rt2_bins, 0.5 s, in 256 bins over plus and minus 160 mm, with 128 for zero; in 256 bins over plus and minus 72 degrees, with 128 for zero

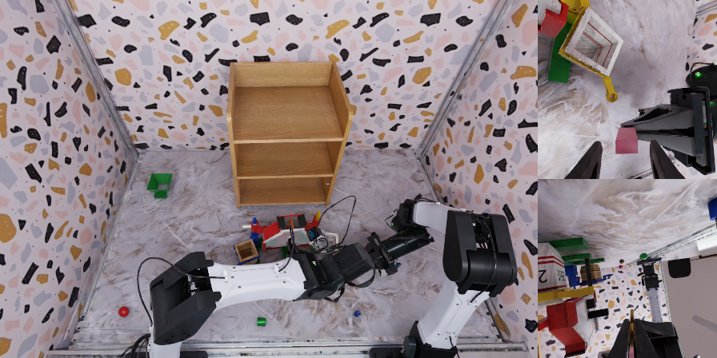R 217 -187 106, -25 86 -45, -97 -20 16, 3. L 206 -148 141, 52 -47 -71, 25 -71 66, 41. Camera -127 69 883, 64 -3 -77, -2 -100 2

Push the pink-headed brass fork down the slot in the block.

0 128 128 128 128 128 128 255 128 128 128 128 128 128 141
